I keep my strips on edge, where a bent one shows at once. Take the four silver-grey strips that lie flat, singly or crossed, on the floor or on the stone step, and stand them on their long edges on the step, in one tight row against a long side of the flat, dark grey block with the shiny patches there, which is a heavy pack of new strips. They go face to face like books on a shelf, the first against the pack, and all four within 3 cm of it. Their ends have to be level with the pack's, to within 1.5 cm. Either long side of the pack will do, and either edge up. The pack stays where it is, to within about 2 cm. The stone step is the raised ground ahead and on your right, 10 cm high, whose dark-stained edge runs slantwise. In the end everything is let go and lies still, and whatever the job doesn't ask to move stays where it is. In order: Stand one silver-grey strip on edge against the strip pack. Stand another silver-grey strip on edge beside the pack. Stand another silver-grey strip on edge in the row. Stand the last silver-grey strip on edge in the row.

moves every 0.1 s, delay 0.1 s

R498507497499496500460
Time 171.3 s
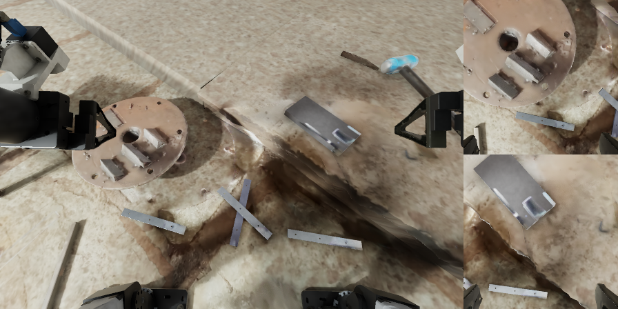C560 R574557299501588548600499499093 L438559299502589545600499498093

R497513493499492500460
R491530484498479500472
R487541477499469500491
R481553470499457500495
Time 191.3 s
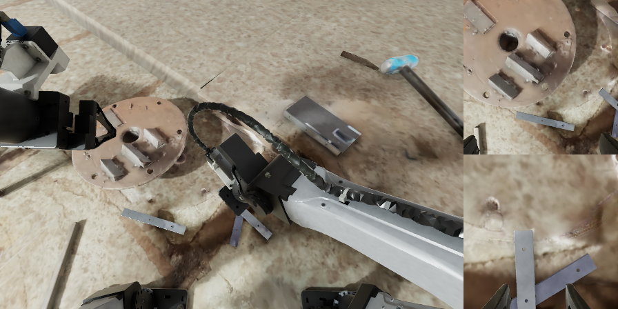C560 R498618294476593527571498571046 L438559299502589545600499498093

R503505493497500499500
R502502497
hold
hold
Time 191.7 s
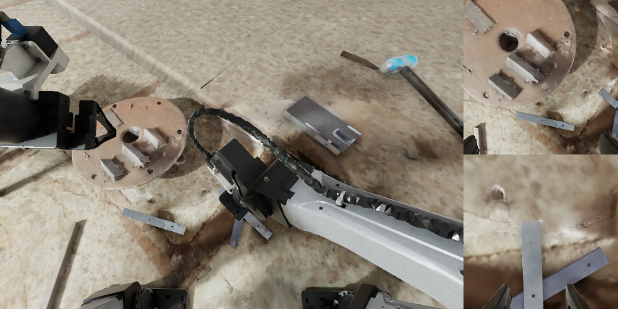C560 R499620292476594524570500571046 L438559299502589545600499498093

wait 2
R498502501501499499500
R496504501
R493510501500498499500
R491514502
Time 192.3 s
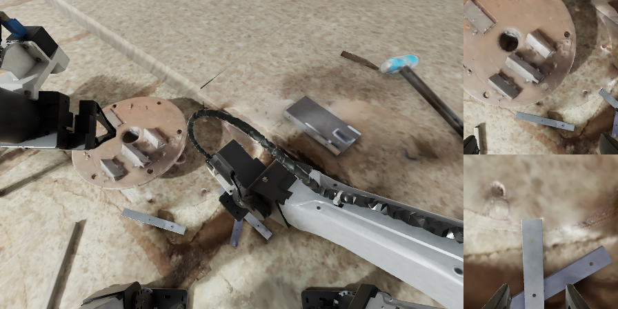C560 R499621291477595523570500571046 L438559299502589545600499498093

R491517504501498501500
R492517504502498502500
R494515504502498502500
R495512503
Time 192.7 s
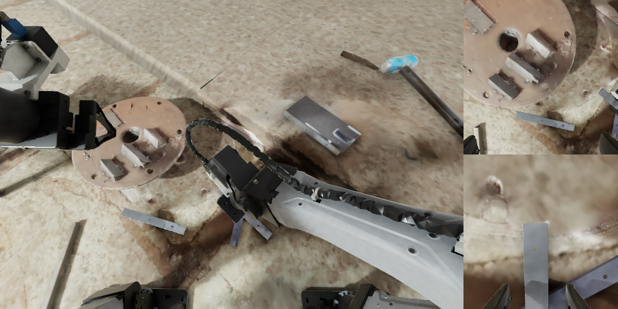C560 R498626291478595521570500572046 L438559299502589545600499498093

R495506504502499502500
R496502503502499502500
R496500502
R497501502
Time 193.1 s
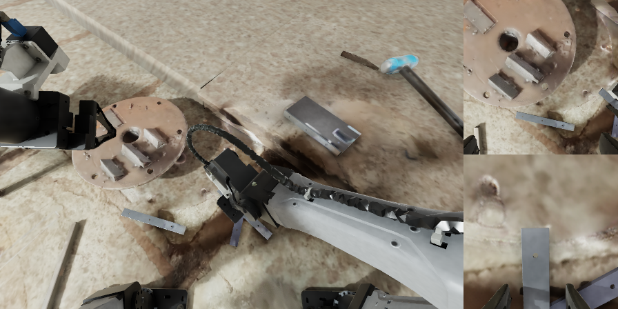C560 R497629292478595522570500572046 L438559299502589545600499498093

R498501501
R498501501
hold
hold
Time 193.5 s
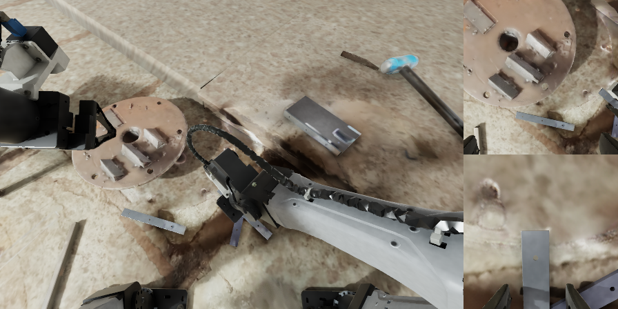C560 R497629292477595522570500572046 L438559299502589545600499498093

hold
hold
hold
R500501499
